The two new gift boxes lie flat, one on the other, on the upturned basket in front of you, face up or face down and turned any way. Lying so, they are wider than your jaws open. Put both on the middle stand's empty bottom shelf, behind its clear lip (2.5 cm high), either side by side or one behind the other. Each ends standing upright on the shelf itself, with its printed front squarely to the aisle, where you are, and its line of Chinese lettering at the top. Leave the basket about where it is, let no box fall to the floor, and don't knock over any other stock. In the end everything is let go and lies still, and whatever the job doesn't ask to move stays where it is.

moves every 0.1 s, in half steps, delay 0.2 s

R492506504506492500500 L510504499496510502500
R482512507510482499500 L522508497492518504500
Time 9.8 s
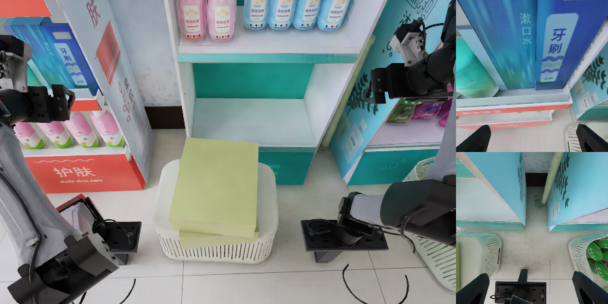C555 R589604364498588548600499505092 L410602357499552585600500501092

R463524514522462499500 L544518494484538507500
R445524519534446498500 L567522492479554509500
R428526526546432497500 L585522487475570513494
R422524534554424497500 L595524479473580513494
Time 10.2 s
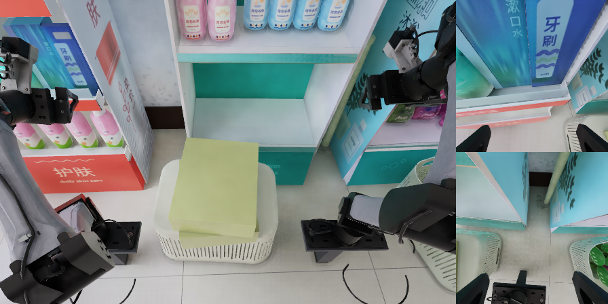C555 R588609364495587549599499513092 L412605358505557582600502492092

R416522537560420495500 L600526469471584512490
R416520539564418494500 L598530463469584510493
R414514537571418492500 L603532452469582510485
R414510533575418492500 L601534441469580512488
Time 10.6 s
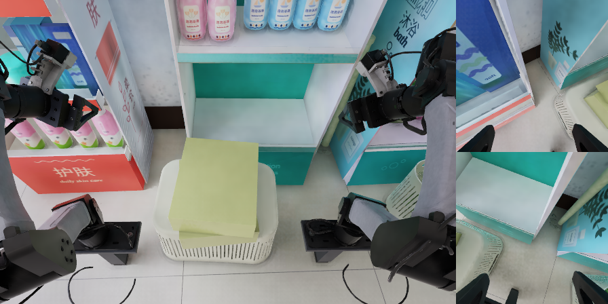C555 R578619366477577560590493543092 L424609357531569565589503454082

R414506527579420492500 L602532424473578517478
R415504523579420492500 L599530411479576521484
R417502521581422492500 L594528401487570521475
R417500519583422493500 L586528399491562520482
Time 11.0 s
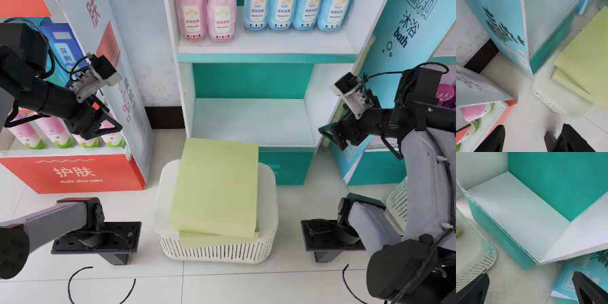C555 R566629371453557567567473569092 L443615349551580531552499415054

R419500514583422493500 L576532398493552518475
R421500510584424495500 L573534404497546514484
R424500504586424495500 L573530408505542510480
R426506498584426495500 L579528410512540505487
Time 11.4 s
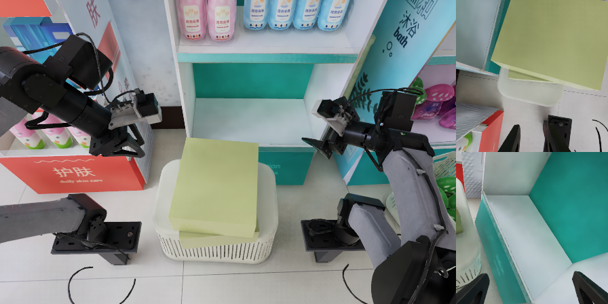C555 R557635373434540564543451576092 L456619335551586507516498401025

R428506490588428495500 L587530409518536501490
R431504486592430495500 L595534407522532499500
R431506478594434495500 L605542406528526496495
R433504474598436495500 L615552406532522494500
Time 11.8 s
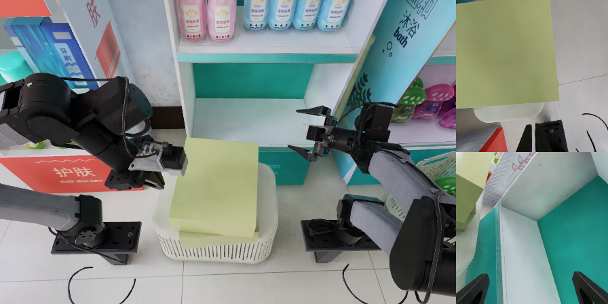C555 R546642374416525548517428567092 L468624317547588495481504402004

R439502473596442497500 L610564424535512490500
R446502471594448501500 L607568442535504486500
R454498471584456503500 L592564473531496484500
R461498472576462504500 L581560488527494483500
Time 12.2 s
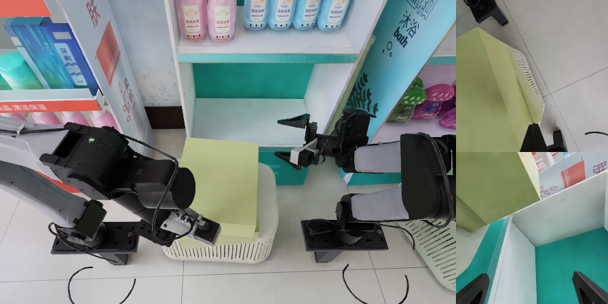C555 R536648372405514528499409541092 L483636300541591498459517410000

R471488476564470504500 L562546503521492485500
R477492479550474505500 L548534505517494487500
R485490481534482504500 L534516504511494489500
R491494485520486503500 L520506503506496492500
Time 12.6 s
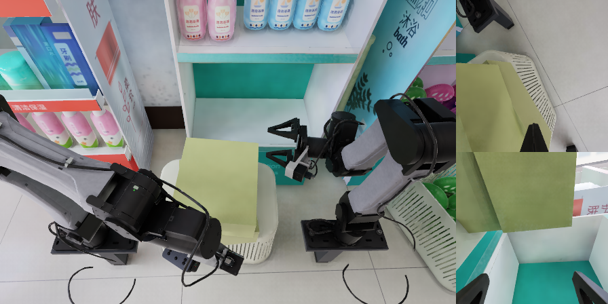C555 R530649370401507515495400508092 L494647297544589511459531414000

R495492488512490503500 L510500503504496494500
R495496488506492502500 L506502502
R497498488502492502500 L502502502
R497502488500492502500
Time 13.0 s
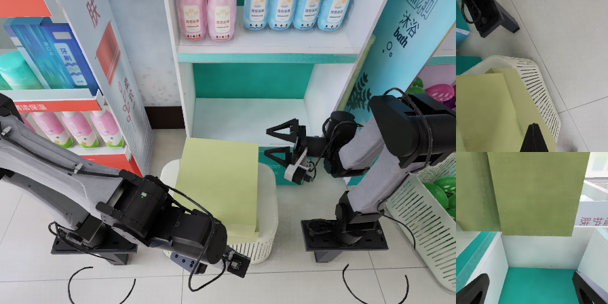C555 R529648370401505513495400499092 L496648297547587513461533414000

R497502490498494500500 L500504500
R496502492 L500504502
R498502496
hold
